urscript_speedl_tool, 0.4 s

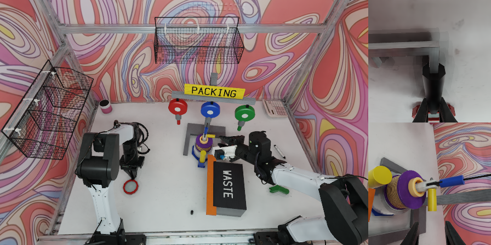R 156 712 472, -65 36 67, 7 -85 52, 31. L -226 857 385, -4 94 -35, 100 1 -10, 14. Camera 872, 0 78 63, 100 0 0

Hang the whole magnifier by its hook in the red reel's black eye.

speedl(in_tool([0.000, 0.000, 0.000, 0.00, 0.00, 0.00]), a=5) # right
rq_move(171) # right
speedl(in_tool([-0.046, -0.001, -0.127, 0.00, -0.01, 0.00]), a=5) # left
rq_move(255) # left
